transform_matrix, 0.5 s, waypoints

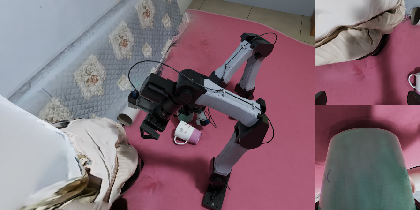R 253 -70 92, 62 -16 -77, 41 90 14, 87. L 275 300 357, 46 1 -89, 2 -100 0, 92. Camera 31 801 1047, 27 -63 -73, -92 -40 0
right matrix: -0.666 0.414 0.621 0.253 0.407 0.899 -0.163 -0.070 -0.625 0.144 -0.767 0.092; gripper: 0.087
left matrix: 0.886 0.024 0.463 0.275 0.019 -1.000 0.014 0.300 0.464 -0.003 -0.886 0.357; gripper: 0.092

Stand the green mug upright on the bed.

right matrix: -0.660 0.412 0.628 0.248 0.367 0.906 -0.209 -0.083 -0.656 0.093 -0.749 0.084; gripper: 0.047
left matrix: 0.886 0.024 0.464 0.275 0.019 -1.000 0.014 0.300 0.464 -0.003 -0.886 0.357
